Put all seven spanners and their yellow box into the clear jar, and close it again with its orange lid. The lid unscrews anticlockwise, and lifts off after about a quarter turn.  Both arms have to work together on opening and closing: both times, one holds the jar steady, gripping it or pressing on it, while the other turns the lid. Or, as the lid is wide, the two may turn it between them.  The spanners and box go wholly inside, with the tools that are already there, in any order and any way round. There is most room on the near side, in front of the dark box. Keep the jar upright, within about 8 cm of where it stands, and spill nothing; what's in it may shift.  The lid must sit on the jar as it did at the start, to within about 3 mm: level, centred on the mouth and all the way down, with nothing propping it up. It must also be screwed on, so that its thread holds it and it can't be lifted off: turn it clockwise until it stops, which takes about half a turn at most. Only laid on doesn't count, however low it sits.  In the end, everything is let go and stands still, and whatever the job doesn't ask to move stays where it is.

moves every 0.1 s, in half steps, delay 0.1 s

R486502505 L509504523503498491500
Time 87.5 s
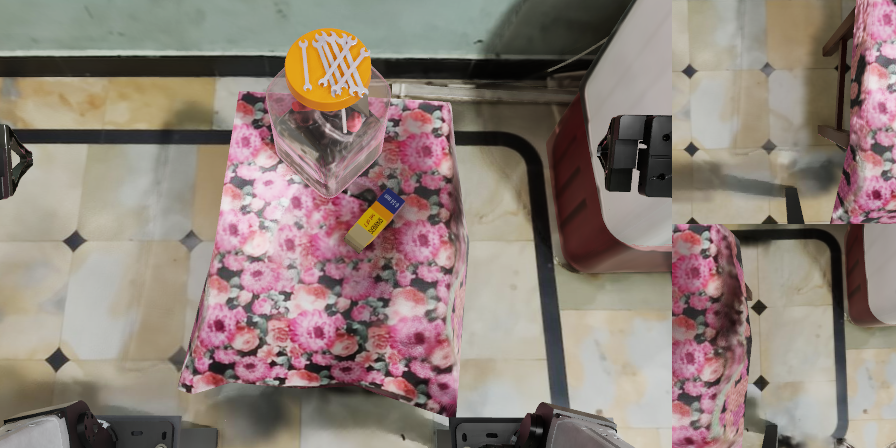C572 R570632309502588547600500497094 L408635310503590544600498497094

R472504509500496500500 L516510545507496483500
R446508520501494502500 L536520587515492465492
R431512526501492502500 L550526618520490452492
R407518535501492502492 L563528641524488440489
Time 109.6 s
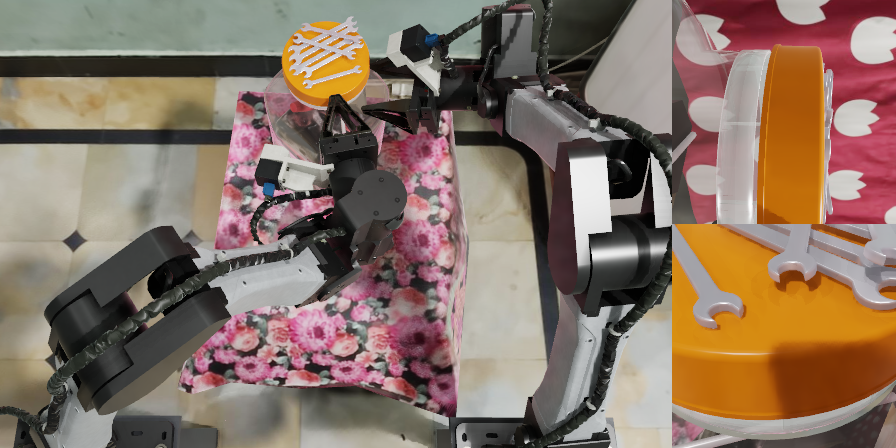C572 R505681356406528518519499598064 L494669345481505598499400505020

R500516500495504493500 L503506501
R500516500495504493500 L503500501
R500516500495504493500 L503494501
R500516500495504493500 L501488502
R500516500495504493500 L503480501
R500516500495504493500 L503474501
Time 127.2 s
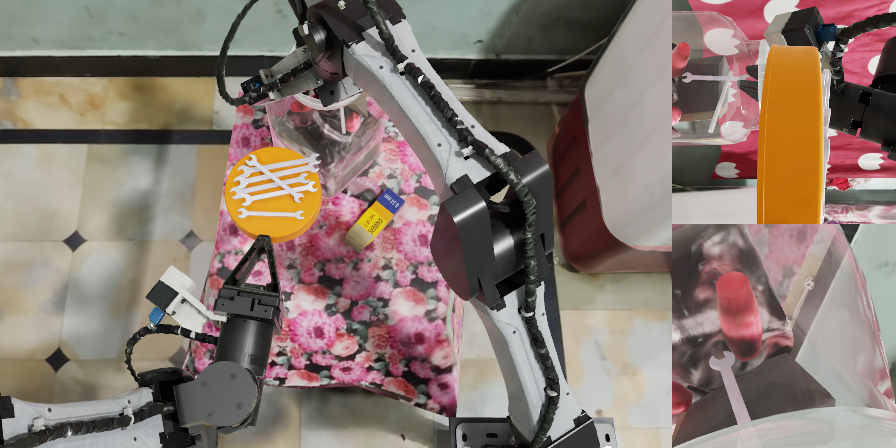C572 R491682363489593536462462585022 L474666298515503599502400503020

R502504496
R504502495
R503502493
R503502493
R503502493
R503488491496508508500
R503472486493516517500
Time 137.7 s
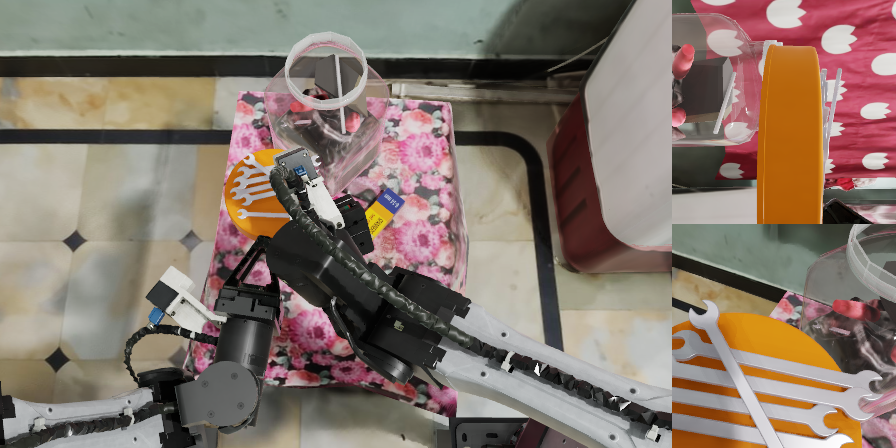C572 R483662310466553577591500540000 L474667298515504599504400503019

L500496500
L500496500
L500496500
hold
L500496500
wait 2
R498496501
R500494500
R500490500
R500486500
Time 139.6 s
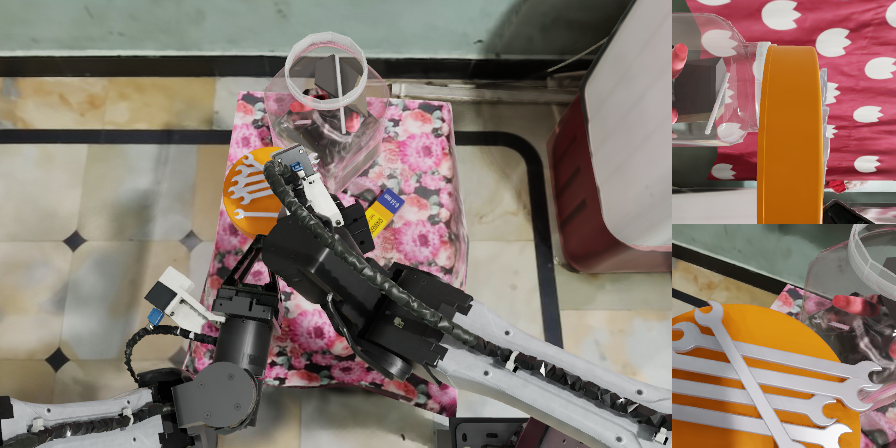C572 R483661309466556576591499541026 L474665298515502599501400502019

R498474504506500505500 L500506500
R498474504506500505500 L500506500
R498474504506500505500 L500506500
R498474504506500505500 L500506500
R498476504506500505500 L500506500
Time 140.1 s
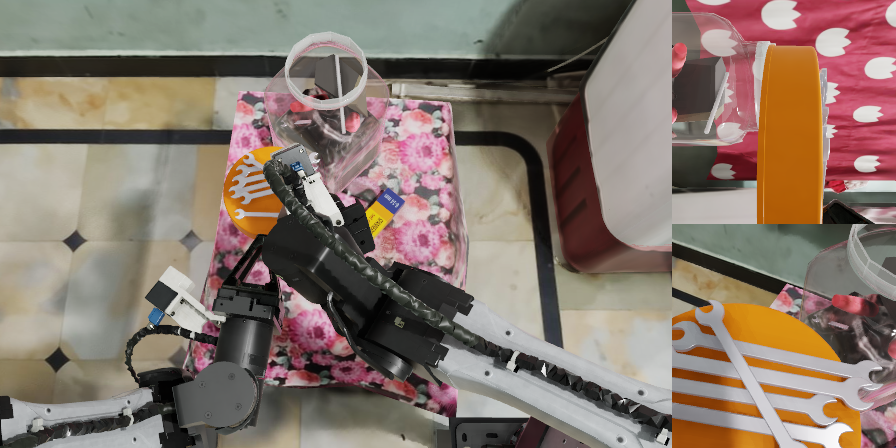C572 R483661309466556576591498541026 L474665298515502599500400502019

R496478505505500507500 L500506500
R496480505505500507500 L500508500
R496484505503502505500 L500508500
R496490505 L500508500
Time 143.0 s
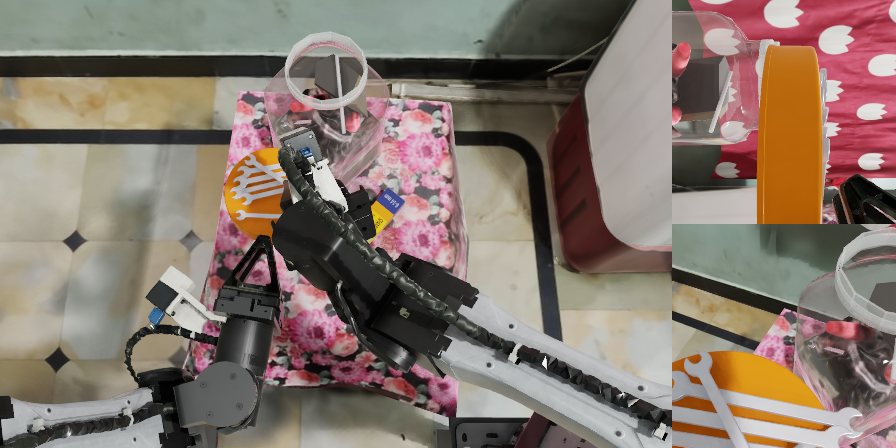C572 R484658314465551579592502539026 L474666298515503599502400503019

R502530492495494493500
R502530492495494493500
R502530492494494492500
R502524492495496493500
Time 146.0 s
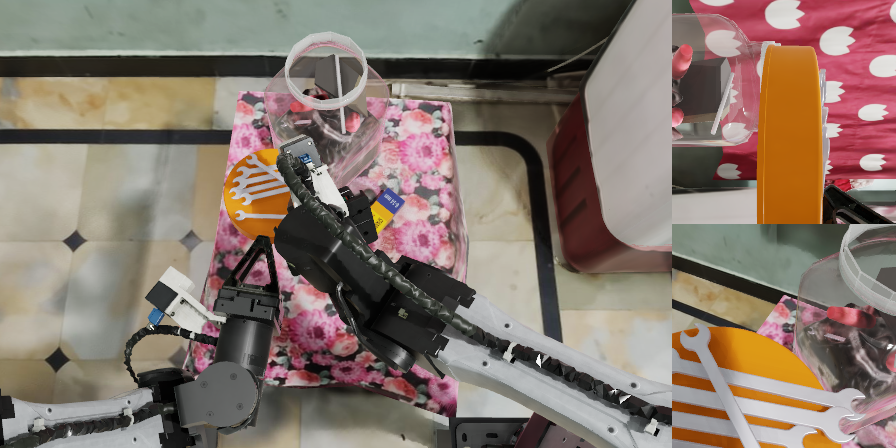C572 R484662313466554577591500541015 L474666298515503599503400503019

R497412499500488490490
R496384505504474481490
R498370511505462472490
R511394536504448461490
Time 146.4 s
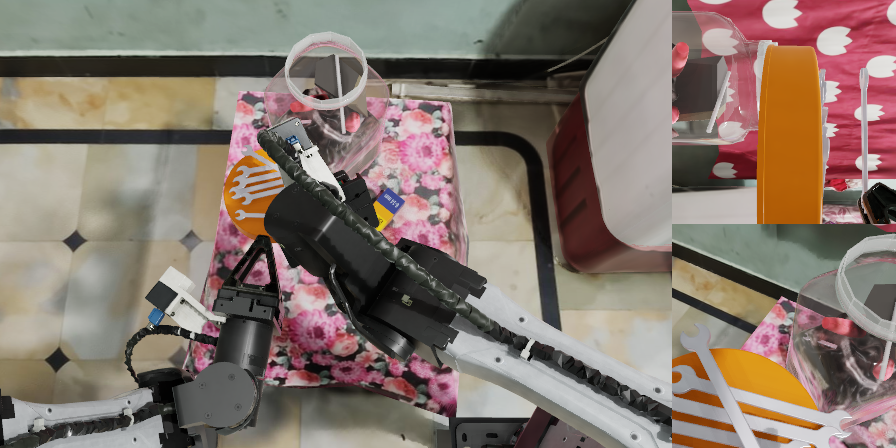C572 R484649314465557575588492547015 L474666298515503599501400503019

R519428555502438450490
R525486585500430440490
R525522599496424435490
R523536608497420436490
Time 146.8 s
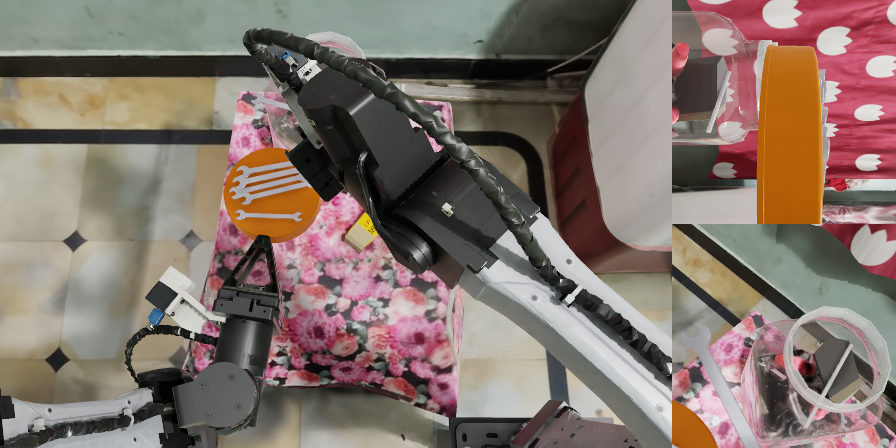C572 R491641330466566567571472564015 L474666298515503599501400503019

R521530612499416442490
R514518602503420452490
R512510591505424458490
R507508570504434463490
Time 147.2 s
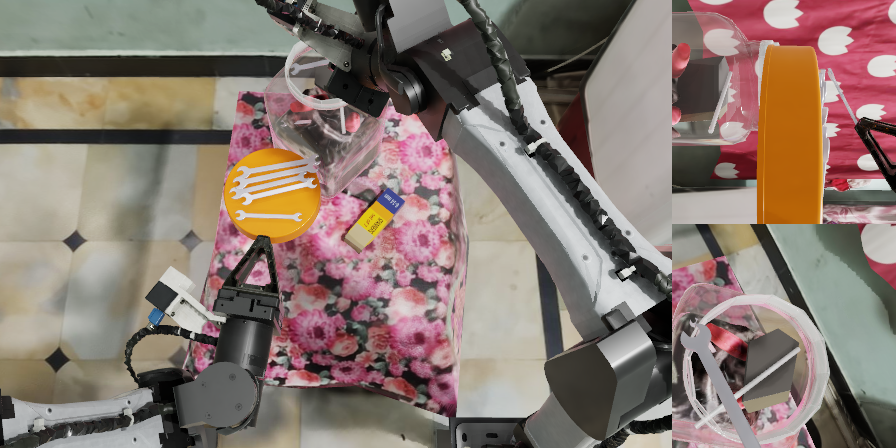C572 R498649352468578554539458582015 L474666298515503599502400503019

R506506559503442469490
R506504540500452476490
R504504527499460481490
R500500507498472489490
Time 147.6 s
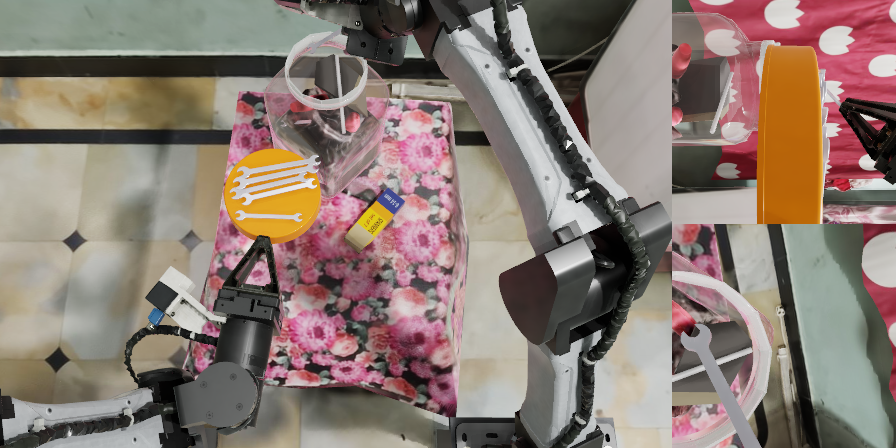C572 R500650362470582549515453587015 L474666298515503599502400503019

R495498496498480497490
R492494491498484501490
R489488495501488504490
R489486498502490506490
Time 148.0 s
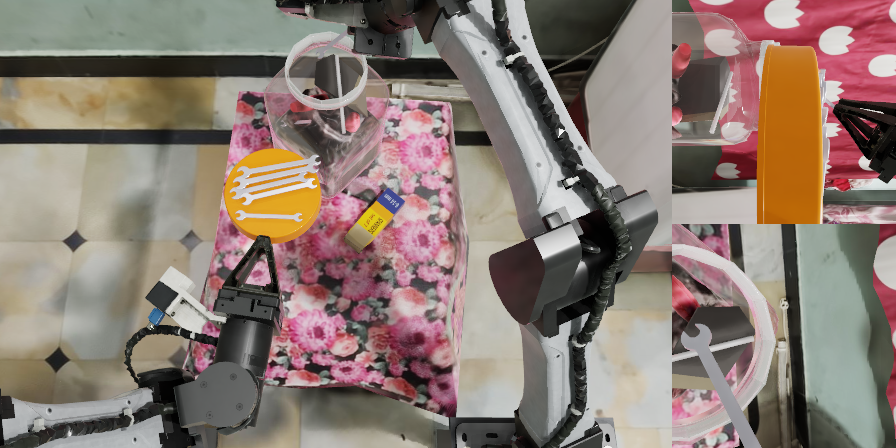C572 R501652362471584546508455589015 L474666298515503599502400503019

R488486501502492506490
R491488501502494506490
R494492502501496504490
hold
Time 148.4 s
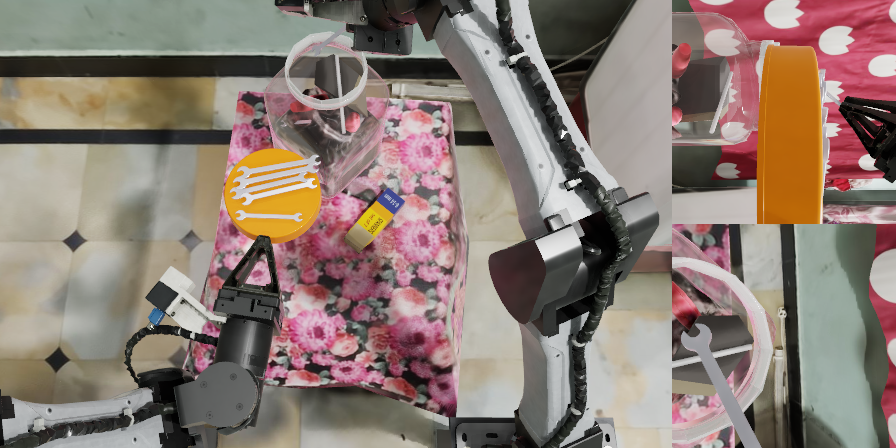C572 R500650362467583546506454588015 L474666298515503599502400503019

hold
hold
hold
hold
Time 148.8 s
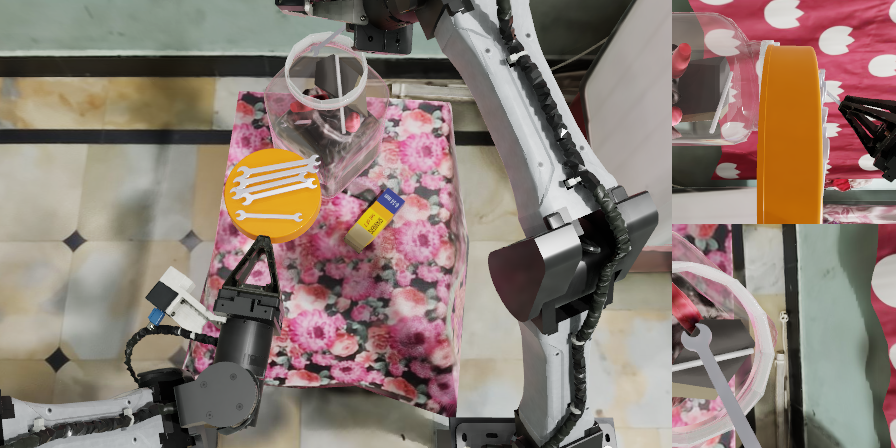C572 R500650362467583545506454589015 L474666298515503599502400503019

hold
R501514502500498493490
R501526504501496484490
R495550503500494476490
R492570503498492470490
R486580500496490466490
R479588498495488465490
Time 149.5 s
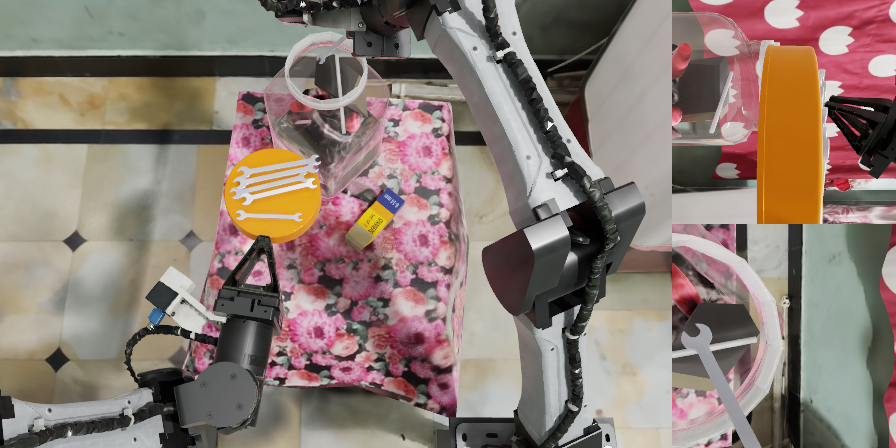C572 R500658363474587543498455589015 L474666298515503599502400503019

R479588498496488466490
R482582498496490466490
R484570499498490470490
R483564500500490471490
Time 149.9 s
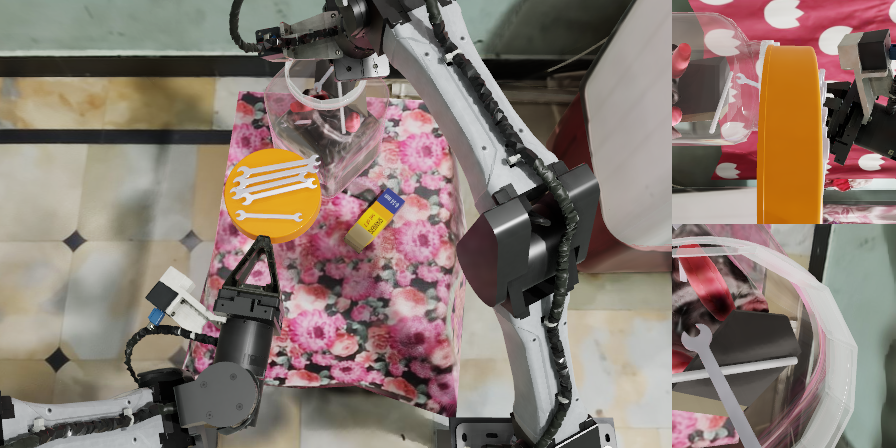C572 R496671362485591538486460591015 L474666298515503599502400503019

R486550500500492476490
R484538501502492479490
R487528499503494483490
R489526498501494484490
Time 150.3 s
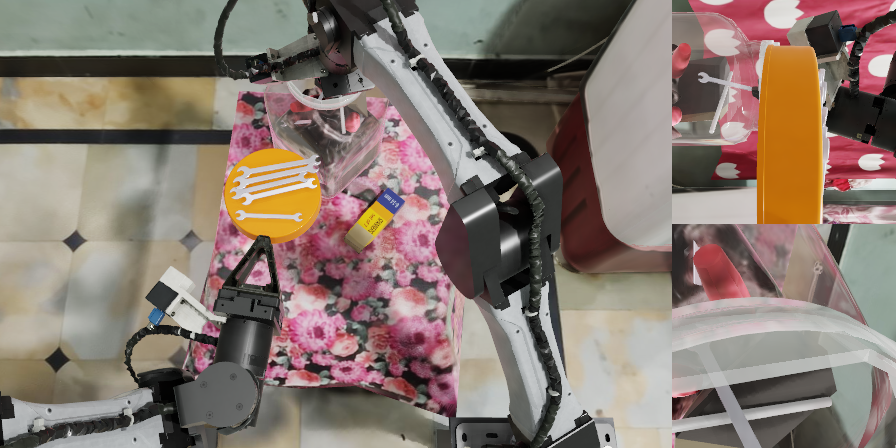C572 R494679363492593536479463590015 L474666298515503599502400503019

R489520495501494487490
R489520495502496489490
R493514493502496492514
R494508495502498492507
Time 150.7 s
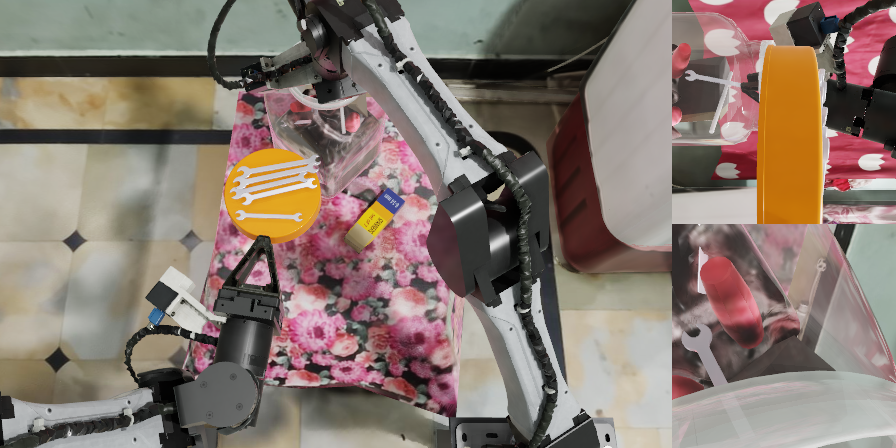C572 R492681363494593536476463590015 L474666298515503599502400503019

R497508495500498493505
R500510493498500494500
R500508493498500494500
R500508493498500494500
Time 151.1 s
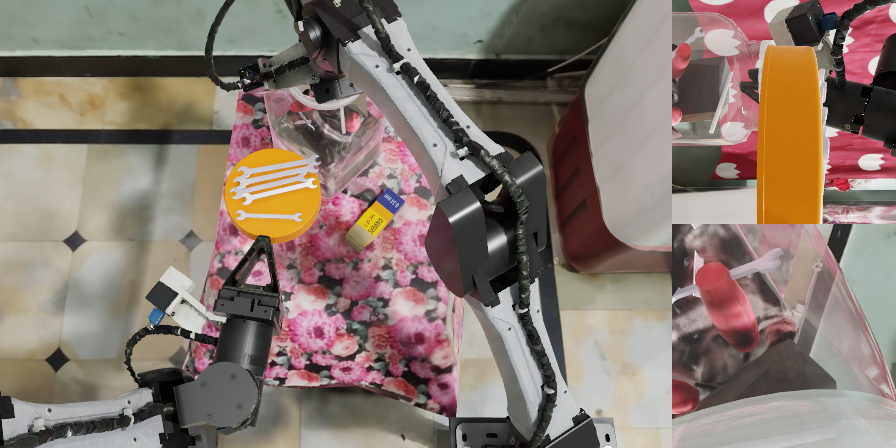C572 R492682363494593537476463590022 L474666298515503599502400503019

R500506493
R500506493
R501504494
R501502497
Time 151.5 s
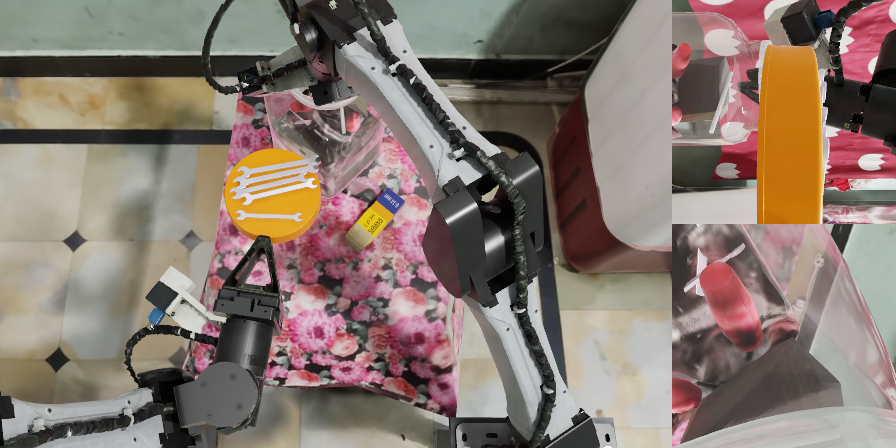C572 R492682363496593537475463589022 L474666298515503599502400503019

R501502497
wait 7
R499488496498502508500
R498476494499504516500
R507448493499508527500
R514420493499512537500
R519388492502516545500
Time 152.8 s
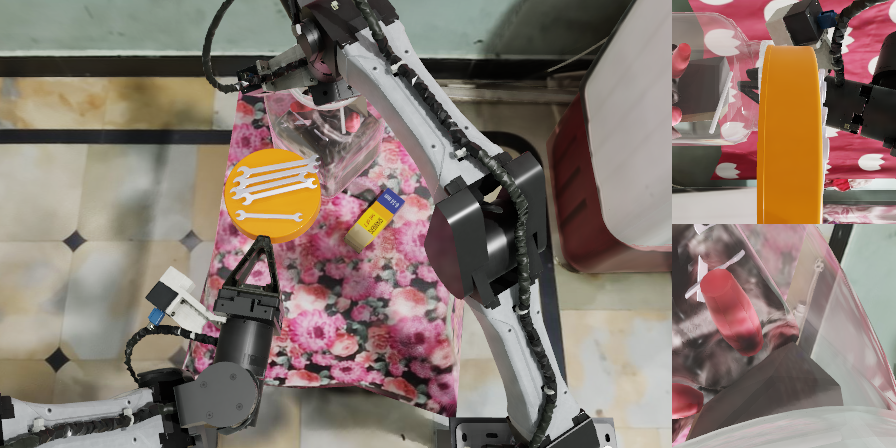C572 R491681361491593535478464591021 L474666298515503599502400503019

R527362501508520550500
R526344502513522557500
R519336499516524562500
R505350475515526567500
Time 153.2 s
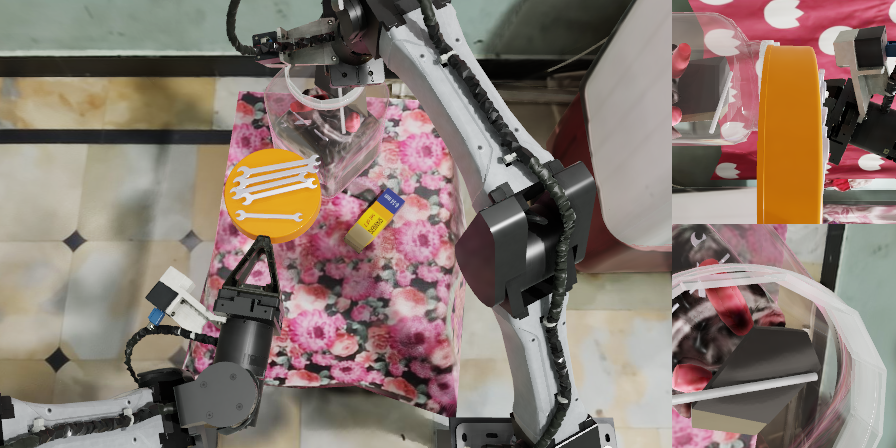C572 R496665360476590537496461592021 L474666298515503599502400503019

R493368454513526571500
R483400419504526573500
R475412403501526572500
R469428392498526572506
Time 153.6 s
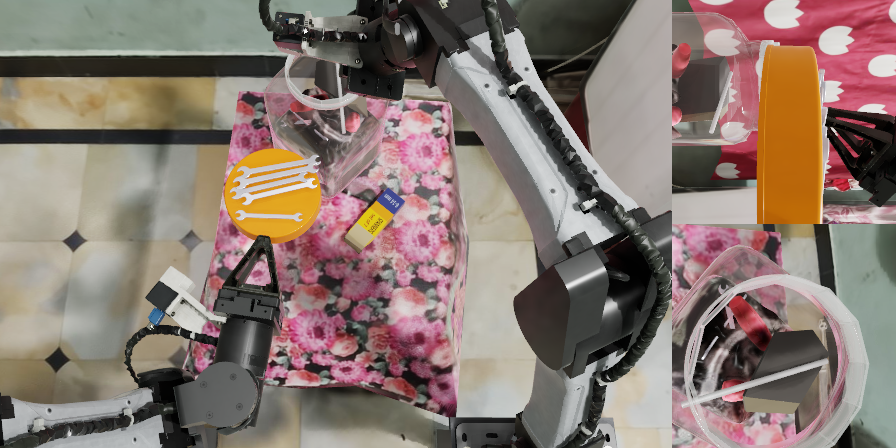C572 R498657346459583538519467593021 L474666298515503599502400503019

R467434389496528571506
R461442384494526569500
R460444382494524569500
R465446393497522563500
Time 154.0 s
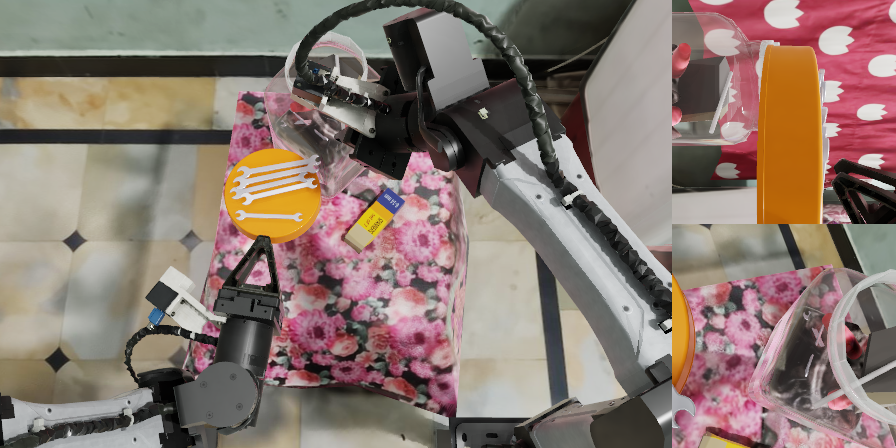C572 R496657323444574537538484591026 L474666298515503599502400503019

R470448404498520557500
R475450425501516550500
R478456437501514543500
R483462454504508534500
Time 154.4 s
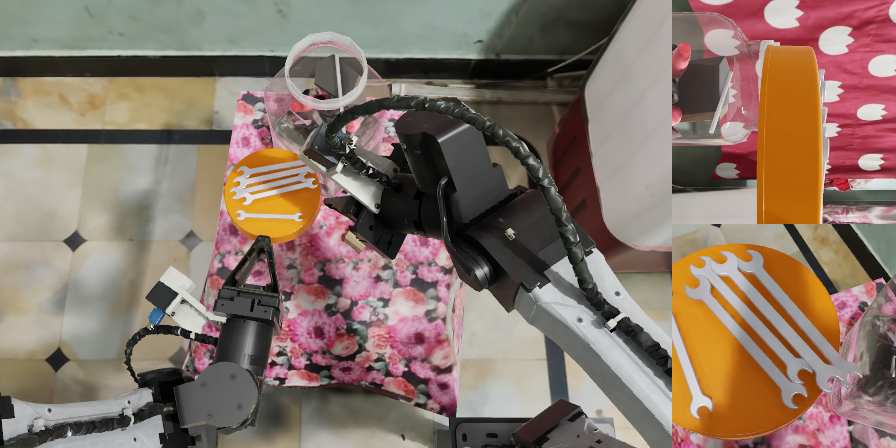C572 R493656306434565537547498588026 L474666298515503599502400503019

R484466463507504527500
R490466485509504520500
R492464498511504516500
R494462509513504515500
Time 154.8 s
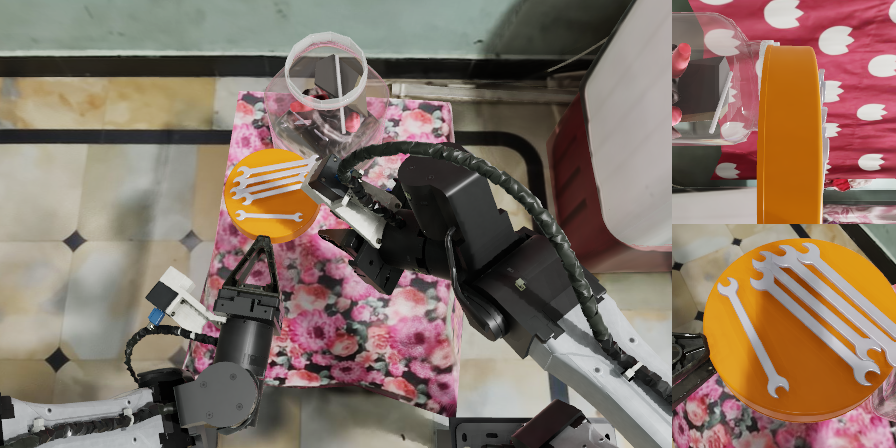C572 R492656300431562536548503588026 L474666298515503599502400503019

R495462511515502514500
R497464509514502513500
R497464509514502513500
R497466509512502511500
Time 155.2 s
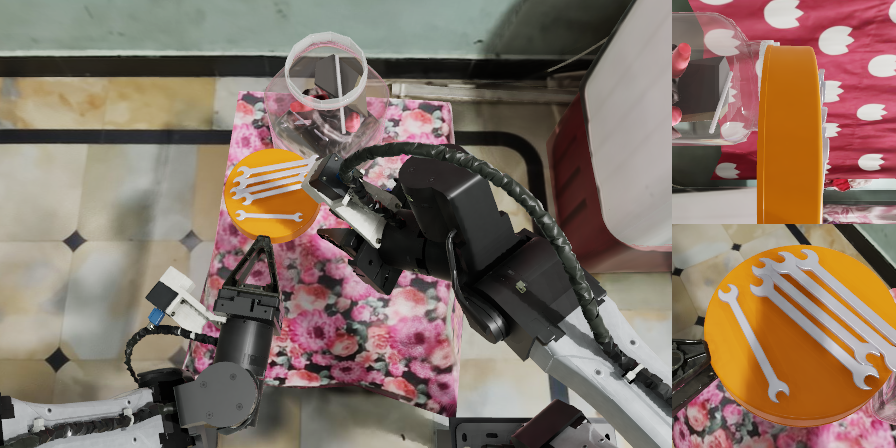C572 R492655300429560538549502587026 L474666298515503599502400503019

R497476509510502508500
R497490507505500504500
R501498504
hold
